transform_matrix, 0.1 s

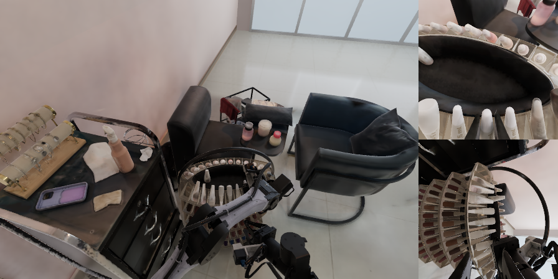R 210 -126 412, 78 52 -35, 44 -7 90, 32. L 416 -166 342, 76 23 -61, 30 -96 1, 14. Camera -58 2 1111, 70 -2 -71, -5 -100 -2
right matrix: -0.440 0.439 0.784 0.210 0.854 -0.067 0.517 -0.126 0.280 0.896 -0.345 0.412; gripper: 0.032
left matrix: 0.580 0.295 0.759 0.416 0.186 -0.955 0.230 -0.166 0.793 0.008 -0.609 0.342; gripper: 0.014

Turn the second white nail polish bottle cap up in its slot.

right matrix: -0.440 0.439 0.784 0.210 0.853 -0.070 0.518 -0.126 0.282 0.896 -0.344 0.412; gripper: 0.031
left matrix: 0.586 0.295 0.755 0.413 0.177 -0.955 0.237 -0.167 0.791 -0.006 -0.612 0.331; gripper: 0.000
